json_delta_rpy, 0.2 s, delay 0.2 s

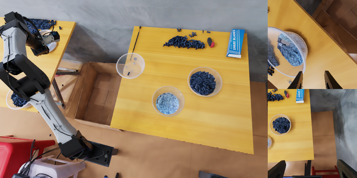R 269 -347 811, 47 0 -88, -2 -100 -1, 92. L 426 683 568, 26 24 -93, -68 -64 -36, 40. Camera 65 20 1221, 33 20 -92, 24 -96 -12

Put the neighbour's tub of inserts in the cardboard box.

{"left": {"position": {"x": 0.1, "y": -0.1, "z": -0.3}, "rotation": {"roll": 0.2, "pitch": -0.3, "yaw": 0.1}, "grip": 0.43}}
